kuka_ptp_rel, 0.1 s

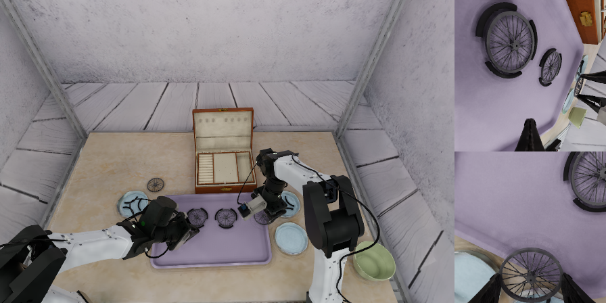R joints 16 112 80 -64 -9 -104, 314 -190 53, -14 11 -98, 87 49 -7, 64. L joints -40 86 34 7 15 -76, 254 36 63, 35 -63 -69, 35 -59 72, 0. Camera -120 -51 869, 66 -2 -75, -1 -100 1

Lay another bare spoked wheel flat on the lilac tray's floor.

R: PTP_REL {A1 2.01, A2 -0.24, A3 -0.36, A4 0.12, A5 -0.21, A6 -0.47}
R: GRIP(58.4)
L: PTP_REL {A1 0.23, A2 0.05, A3 0.00, A4 -0.11, A5 0.64, A6 0.18}
